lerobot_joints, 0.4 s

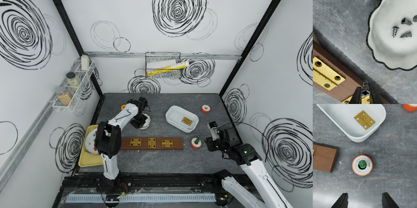R joints 18 42 50 -61 3 4, 199 -249 195, 59 13 -80, 22 -97 0, 45. L joints -22 109 90 -70 1 -72, 336 171 104, 2 -2 -100, 78 -63 3, 12. Camera -122 74 900, 64 -2 -77, 0 -100 2
{"right_j1.pos": 18.1, "right_j2.pos": 41.5, "right_j3.pos": 49.6, "right_j4.pos": -60.7, "right_j5.pos": 3.5, "right_j6.pos": 4.1, "right_grip.pos": 50, "left_j1.pos": -21.6, "left_j2.pos": 109.2, "left_j3.pos": 90.4, "left_j4.pos": -70.3, "left_j5.pos": 0.7, "left_j6.pos": -72.0, "left_grip.pos": 13}

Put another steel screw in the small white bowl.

{"right_j1.pos": 18.1, "right_j2.pos": 41.5, "right_j3.pos": 49.6, "right_j4.pos": -60.7, "right_j5.pos": 3.5, "right_j6.pos": 4.1, "right_grip.pos": 50, "left_j1.pos": -18.2, "left_j2.pos": 123.6, "left_j3.pos": 106.5, "left_j4.pos": -74.3, "left_j5.pos": 0.4, "left_j6.pos": -67.7, "left_grip.pos": 12}
